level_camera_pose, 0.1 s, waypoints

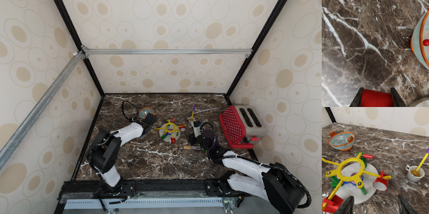R 189 749 420, -45 39 80, 88 7 46, 60. L -118 823 457, -19 87 46, 62 -25 74, 34. Camera 885, 1 77 63, 100 -1 0
R547687355455539580588507546060 L470706364481587546562475574034

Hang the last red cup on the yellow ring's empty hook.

R547687355455540580589507546060 L477702366506590543552460575027
